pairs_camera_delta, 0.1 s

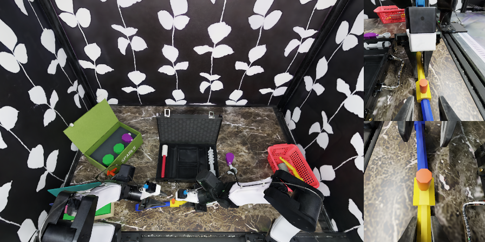R 14 353 842, -73 45 51, -5 -78 62, 16. L -78 321 798, 93 28 22, -8 77 -63, 33. Camera 893, 1 -64 -77

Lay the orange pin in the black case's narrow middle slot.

R: position x=+1 y=+3 z=-3 rotation rx=-1.0 ry=+1.1 rz=-0.2 grip=-16 | L: position x=+11 y=-5 z=+12 rotation rx=+2.0 ry=-0.5 rz=-0.7 grip=-1
